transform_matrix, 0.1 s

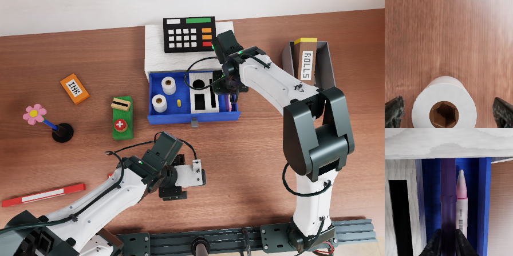R 452 -103 52, 25 1 -97, -4 -100 -2, 11. L 170 48 42, 0 -43 -90, -100 -1 0, 71. Camera 72 30 786, 32 -2 -95, -7 -100 0
right matrix: 0.967 -0.035 0.253 0.452 -0.039 -0.999 0.010 -0.103 0.252 -0.019 -0.967 0.052; gripper: 0.011
left matrix: 0.011 -1.000 0.000 0.170 -0.905 -0.010 -0.426 0.048 0.426 0.005 -0.905 0.042; gripper: 0.071

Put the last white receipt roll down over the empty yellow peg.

right matrix: 0.945 -0.018 0.327 0.444 -0.020 -1.000 0.002 -0.100 0.327 -0.008 -0.945 0.041; gripper: 0.000
left matrix: 0.022 -1.000 0.007 0.173 -0.910 -0.022 -0.413 0.048 0.413 0.003 -0.911 0.038; gripper: 0.072
